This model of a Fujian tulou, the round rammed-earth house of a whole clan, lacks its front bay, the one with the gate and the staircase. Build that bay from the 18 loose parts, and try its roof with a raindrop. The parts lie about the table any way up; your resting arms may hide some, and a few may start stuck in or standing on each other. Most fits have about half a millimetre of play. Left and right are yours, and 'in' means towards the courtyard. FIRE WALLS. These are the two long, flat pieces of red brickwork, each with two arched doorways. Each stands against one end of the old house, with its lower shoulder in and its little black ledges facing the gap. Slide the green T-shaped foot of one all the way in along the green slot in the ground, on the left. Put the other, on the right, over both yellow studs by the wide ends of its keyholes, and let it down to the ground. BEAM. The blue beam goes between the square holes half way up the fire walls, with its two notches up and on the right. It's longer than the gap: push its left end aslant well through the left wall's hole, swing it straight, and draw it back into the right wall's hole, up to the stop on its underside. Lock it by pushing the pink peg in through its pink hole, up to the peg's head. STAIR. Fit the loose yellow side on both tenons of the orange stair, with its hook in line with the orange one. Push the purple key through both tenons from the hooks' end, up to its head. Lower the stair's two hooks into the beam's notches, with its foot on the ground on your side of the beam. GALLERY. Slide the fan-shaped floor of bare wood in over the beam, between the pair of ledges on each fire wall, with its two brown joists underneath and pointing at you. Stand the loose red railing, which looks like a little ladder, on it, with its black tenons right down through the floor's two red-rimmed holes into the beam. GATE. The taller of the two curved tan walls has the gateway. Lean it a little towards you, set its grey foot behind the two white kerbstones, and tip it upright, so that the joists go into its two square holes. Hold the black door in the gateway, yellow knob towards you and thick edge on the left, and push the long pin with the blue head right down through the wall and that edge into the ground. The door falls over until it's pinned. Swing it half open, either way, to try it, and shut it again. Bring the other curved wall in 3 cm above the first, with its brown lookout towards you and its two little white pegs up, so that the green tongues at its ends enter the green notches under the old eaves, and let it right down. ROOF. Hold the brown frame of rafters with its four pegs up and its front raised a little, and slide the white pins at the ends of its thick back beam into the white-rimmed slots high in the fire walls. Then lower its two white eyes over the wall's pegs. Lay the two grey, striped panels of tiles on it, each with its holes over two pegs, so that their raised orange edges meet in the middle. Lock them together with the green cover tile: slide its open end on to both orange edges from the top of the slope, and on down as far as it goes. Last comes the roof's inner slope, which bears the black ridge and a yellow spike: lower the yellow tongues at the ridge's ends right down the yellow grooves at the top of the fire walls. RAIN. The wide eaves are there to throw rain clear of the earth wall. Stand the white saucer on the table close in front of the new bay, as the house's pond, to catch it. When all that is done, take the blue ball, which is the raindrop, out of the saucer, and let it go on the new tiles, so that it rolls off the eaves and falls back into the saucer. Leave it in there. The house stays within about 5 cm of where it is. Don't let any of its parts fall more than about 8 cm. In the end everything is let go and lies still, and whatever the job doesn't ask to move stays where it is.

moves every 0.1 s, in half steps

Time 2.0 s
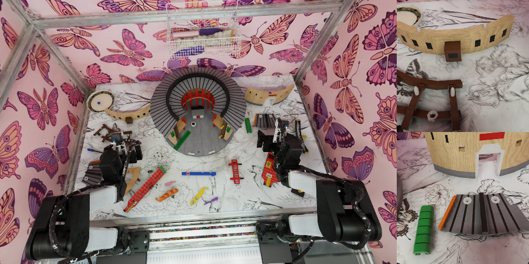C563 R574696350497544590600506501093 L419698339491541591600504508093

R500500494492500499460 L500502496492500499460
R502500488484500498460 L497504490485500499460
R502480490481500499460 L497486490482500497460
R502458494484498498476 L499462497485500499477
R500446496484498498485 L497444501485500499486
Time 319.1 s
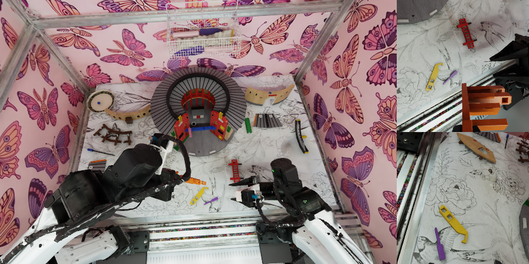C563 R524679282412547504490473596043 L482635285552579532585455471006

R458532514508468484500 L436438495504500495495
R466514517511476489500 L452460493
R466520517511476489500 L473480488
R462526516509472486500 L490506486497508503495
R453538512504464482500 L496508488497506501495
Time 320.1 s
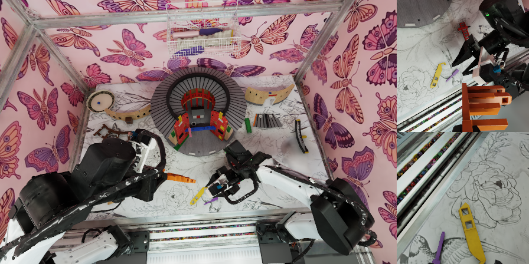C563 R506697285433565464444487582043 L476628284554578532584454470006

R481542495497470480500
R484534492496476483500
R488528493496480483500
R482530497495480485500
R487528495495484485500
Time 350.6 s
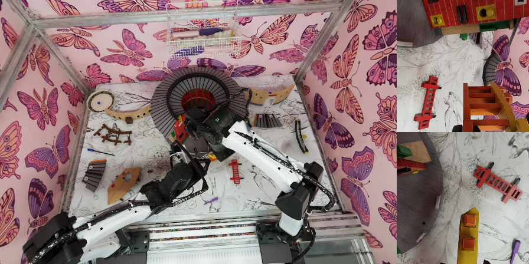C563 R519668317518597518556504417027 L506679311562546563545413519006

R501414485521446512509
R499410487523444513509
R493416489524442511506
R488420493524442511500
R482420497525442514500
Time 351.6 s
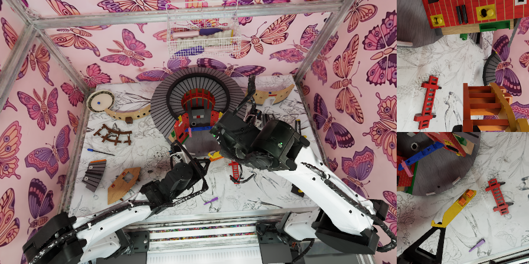C563 R524642307493592539593520470035 L506679311562546563545413519006

R441454514535440537500
R434464518537440539500
R432480517538438540500
R429484518541438543500
R430492516541436543500
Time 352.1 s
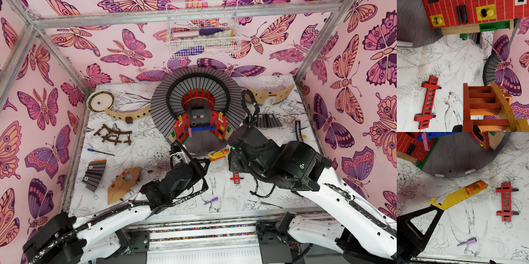C563 R525648302475588540597525504035 L506679311562546563545413519006

R428492516543436546500
R430492516544434547500
R430492516544434547500
R430490515547432545500
R429486514549432546500
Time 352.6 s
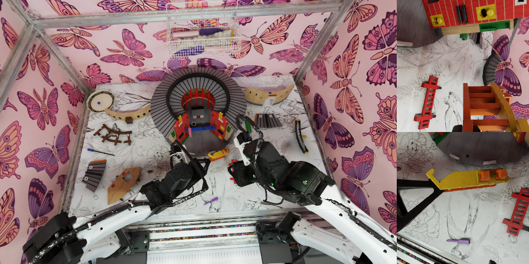C563 R525663298456583534588531536035 L506679311562546563545413519006

R431486513549430546500
R434484511551430547500
R438482511551430545500
R439482509554430544500
R443482509554430544500
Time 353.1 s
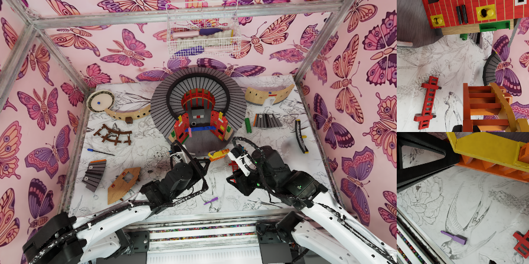C563 R525676294440577522568534565035 L506679311562546563545413519006

R446486507554430544500
R450488509556430544500
R452488508556430544500
R454492508557430543500
R459496508557432543500
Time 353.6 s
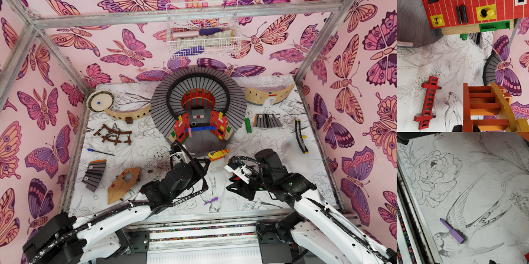C563 R524688290428569506539533586035 L506679311562546563545413519006

R461498507557432543500
R466502506555434542500
R467502507555438540500
R469504508553440541500
R471504508553442541500
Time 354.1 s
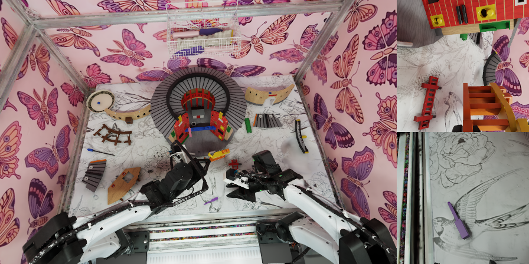C563 R524699285423563487506526596035 L506679311562546563545413519006

R474506512551446540500
R474508512547448539500
R476508512545454540500
R473496520539466538500
R473488526537472537500
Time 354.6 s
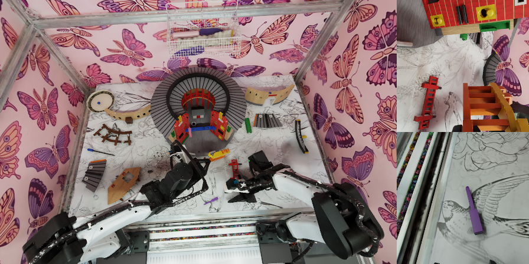C563 R525708281424559472479518596035 L506679311562546563545413519006

R472484530534478534500
R474488531529482532500
R474488529525486531500
R474486529523488530500
R474486529523488530500
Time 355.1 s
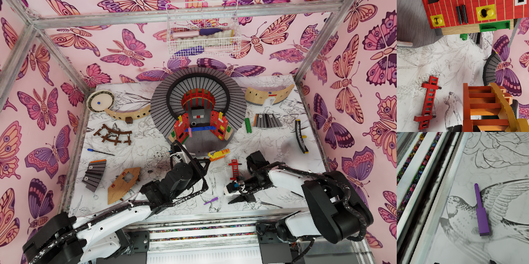C563 R525711280425558467469513594035 L506679311562546563545413519006

R476488529523488530500
R476488529521490529500
R476484529519492529500
R475480531519496529500
R475476533520498527500
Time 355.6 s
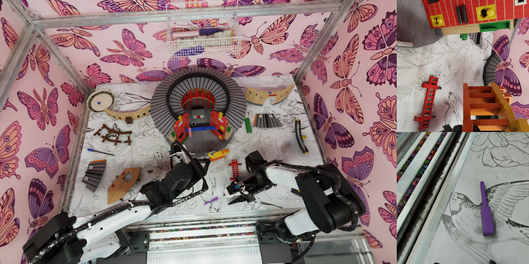C563 R525712280426557464463511592035 L506679311562546563545413519006

R475476533518500526500
R475478533516500525500
R475478533516500525500
R475480531515502523500
R480484525515502518500
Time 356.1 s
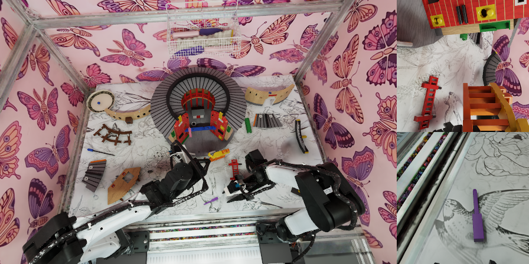C563 R523711282423553465462506593035 L506679311562546563545413519006

R487488518512500513500
R491494512508500507500
R495496507505500504500
R498500506
hold
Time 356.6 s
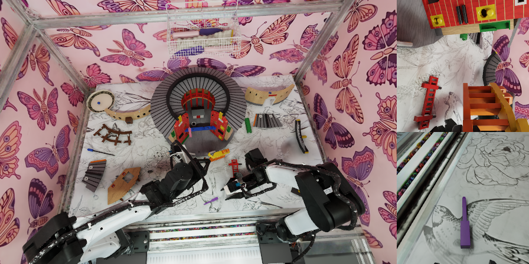C563 R521709284420550468462500593035 L506679311562546563545413519006

hold
hold
hold
R492506499
R483510500500500500500
R477514500
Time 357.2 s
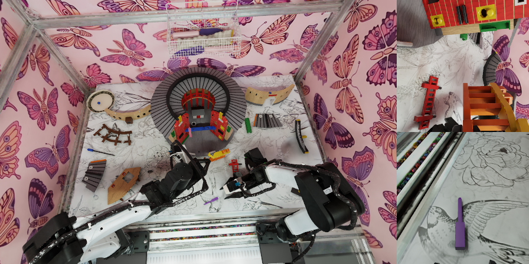C563 R520710285419550469462497593035 L506679311562546563545413519006

R475518493499498497500
R476520489
R480520486
R483522487
R487520489497502497500
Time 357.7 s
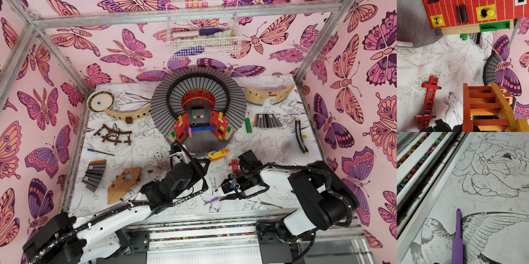C563 R515711283419549467461497592035 L506679311562546563545413519006

R488520491
R488520491498502495500
R489520489498502495500
R490520488498502495500
R492520488498502495500
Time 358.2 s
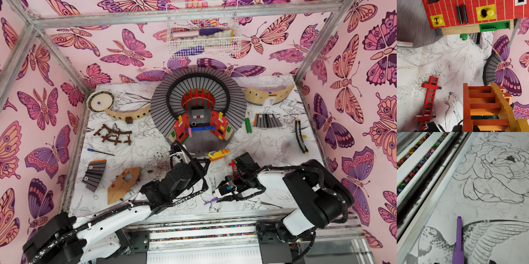C563 R513713282419548466460498592035 L506679311562546563545413519006

R493520489498502493500
R496520492498502493500
R498520493498502493500
R500520494498502493500
R503518493499502491500
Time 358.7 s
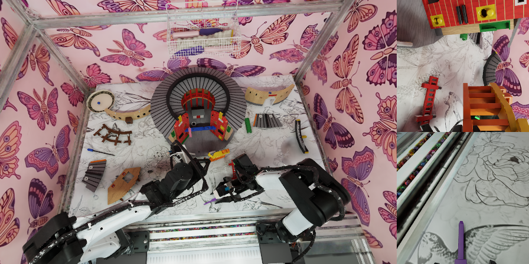C563 R511714281419548466460499592035 L506679311562546563545413519006

R503516493499502491500
R504516495499502491500
R504516495500502494500
R506516496500502494500
R504514495500502494500
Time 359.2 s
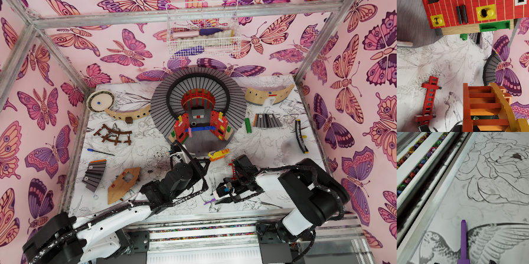C563 R512715280420549466461500592035 L506679311562546563545413519006

R503508499
R500504500501500498464
R502502501500500500464
R500500500500500500485
R500500500500500500492
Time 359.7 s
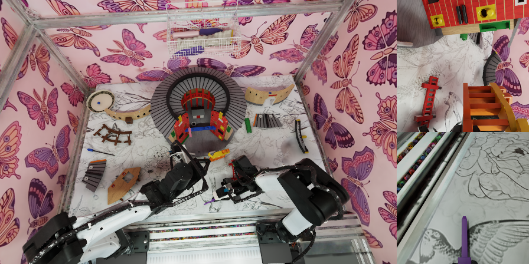C563 R512716280421551466461500592009 L506679311562546563545413519006

R500500500500500500492
R500500500500500500492
R501490498498500499492
R503482497496500499492
R501464498
R499446502
R495432507503500503491
R495430509
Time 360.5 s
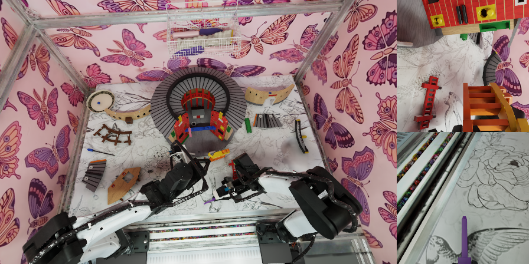C563 R512709280420551467461499592009 L506679311562546563545413519006

R499452502
R500472500
R501488496
R500488500
R497488503
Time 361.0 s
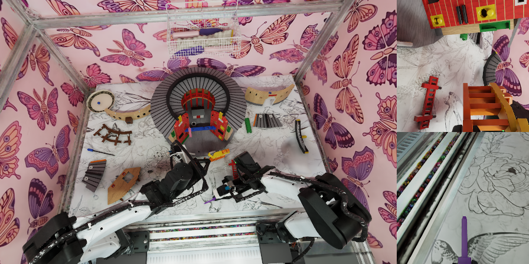C563 R512706280421551466461501592009 L506679311562546563545413519006

R496488505
R496486505
R496488505
R497492503
hold
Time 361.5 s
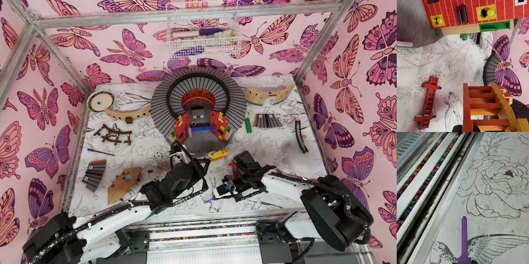C563 R512705280421551466461500592009 L506679311562546563545413519006

hold
hold
L491492507506488500495
L481486516514476503495
L473480522520466503495
L471476521524460505495
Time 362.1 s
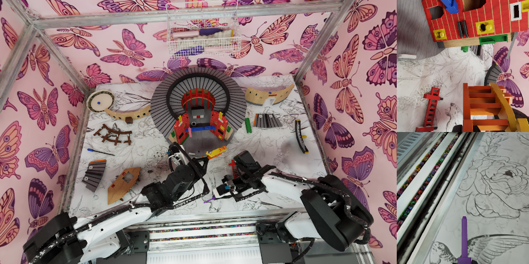C563 R512704280421551466461500592009 L504678313554544572546413518006

L469474520525458503495
L469472520527456502495
L474480518523462502495
L478486513520466503495
R490502509495506492491 L481486510516470502495
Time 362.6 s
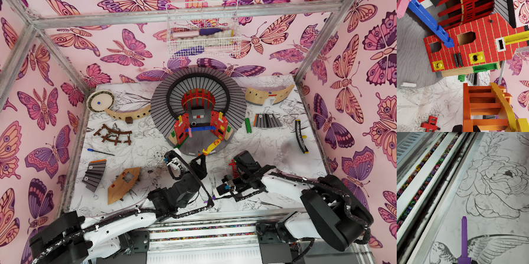C563 R512704280421551466461500592009 L501675315537535586546413515006

R480506520488510481491 L484486509516474502495
R477520521478516473491 L488486508513480500495
R483538517470522467491 L492488505509488499495
R502548507463528467491 L494488504505492498495
R510546508462530471491 L499490502503496497495
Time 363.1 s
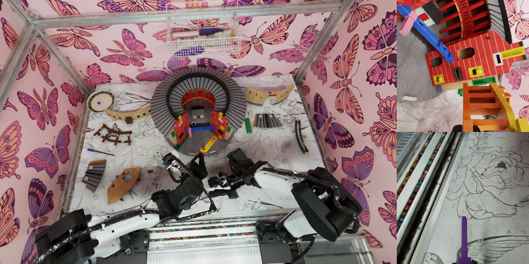C563 R508707283424554465471520594009 L499675316529531591546413515006

R514518525470538482491 L500492500
R516496536473544492491 L503494499
R520478555483548500491 L503494499
R520464567490548503491 L503496499
R517460581499544502491
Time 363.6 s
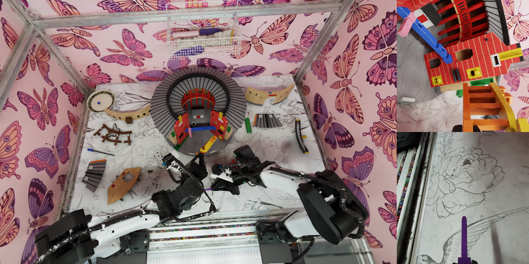C563 R510704291418552478497534594009 L499674316528529591546412514006

R515466585503542497491
R512480564505530493491
R507490545495530485491
R507498528485532477491
R508504518476538472491
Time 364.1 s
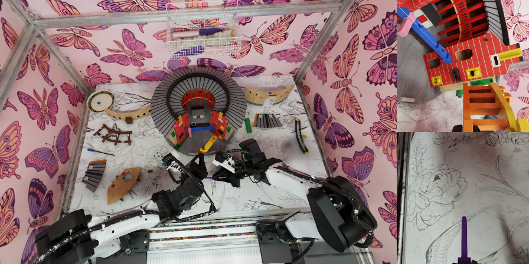C563 R512700300418556491517539590009 L499674316528529591546412514006

R508508512471540470491
R510510508471542470491
R512510509469544469491
R515506510471548468491
R515504512475548469491
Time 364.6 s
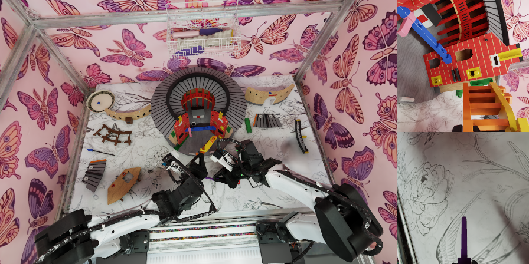C563 R512701299426567495543552574009 L499674316528529591545412514006

R517502511477550470491
R519502511476552472491
R521500512478554473491
R523498513480554473491
R525496514483554472491
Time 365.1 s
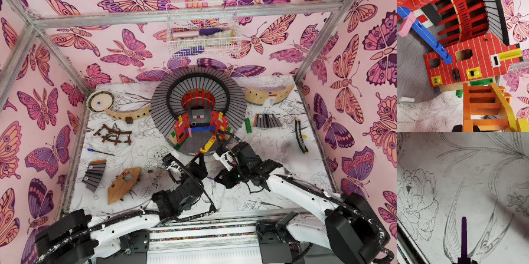C563 R514701298437577501568555549009 L499674316528529591545412514006

R528492517485556473491
R529480530489556472491
R531468542492558471491
R535454556497560473491
R538448559498560471491
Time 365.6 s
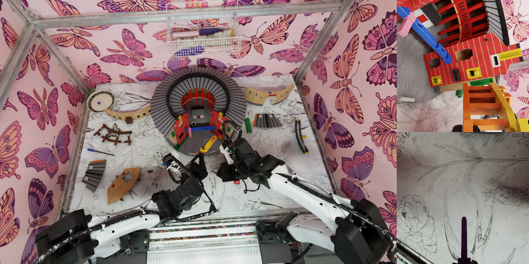C563 R517694303449585511586548519009 L499674316528529591545412514006

R545446557500560472491
R548442554500560472491
R553444548499562474491
R558446545499562474491
R564446541502562473491
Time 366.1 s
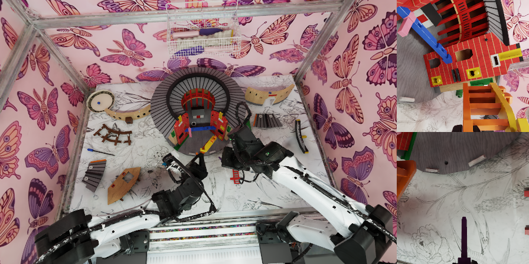C563 R521679312463590525591541489009 L499674316528529591545412514006

R567444538504562474491
R570440535505564474491
R574436532507564475491
R574434530508562478491
R576434526510562478491
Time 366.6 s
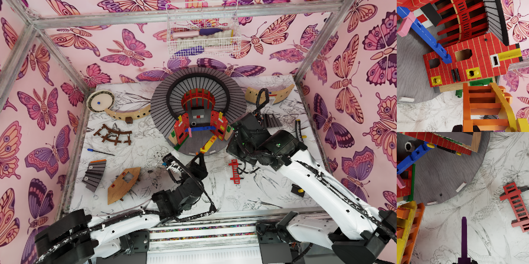C563 R528664317479591536584535459009 L499674316528529591545412514006

R563456519508546479491
R557456524513544483491
R553452530516542487491
R543440546522542493491
R534434558527538497491
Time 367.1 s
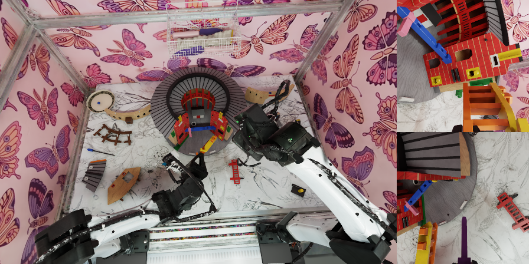C563 R533652321489589545573538443009 L499674316528529591545412514006

R528448555525536496491
R527458553521534495491
R514478537514532492491
R501492526509528488491
R478510509505522481491
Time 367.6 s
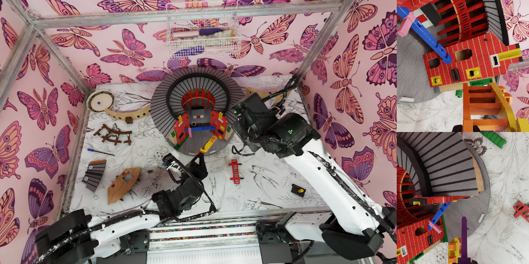C563 R532647326494586551563543435009 L499674316528529591545412514006

R457522495503516475491
R468520494505514476491
R471520493507512475491
R472516489512510474491
R458516486512508473491
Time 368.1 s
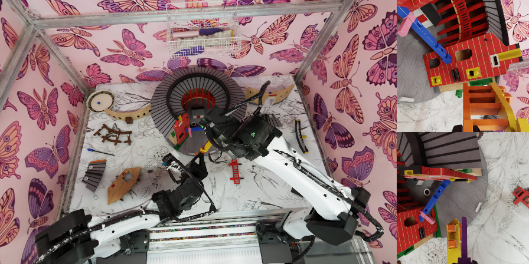C563 R519652321502588548566535434009 L499674316528529591545412514006

R449520481514502473491
R456518486514502475491
R468514488515502478491
R480504497516502480491
R489502500518502481491
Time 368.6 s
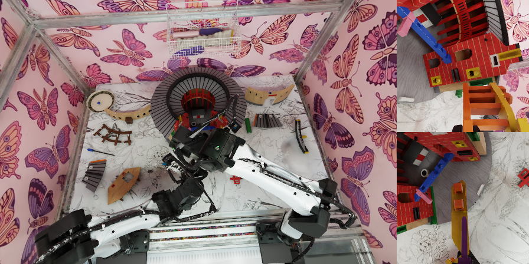C563 R506657315507587549571530437009 L499674316528529591545412514006

R495502502517502483491
R497502503515502482491
R498500506515502484491
R499500508515502484491
R502500507515500484491
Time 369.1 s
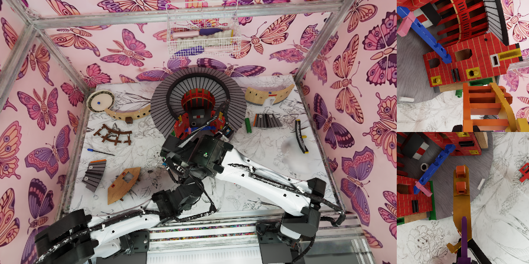C563 R502658312509586550573529438009 L499674316528529591545412514006

R503498510516500485491
R501498509516500485491
R504496512516500487491
R508496514514500486491
R511496517513502488491
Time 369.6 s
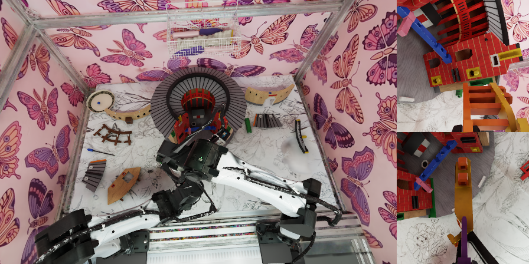C563 R501659310509585551574529439009 L499674316528529591545412514006

R511496517513502488491
R511496517513502488491
R511496517513500488491
R511496515512500490491
R510494512510500491491
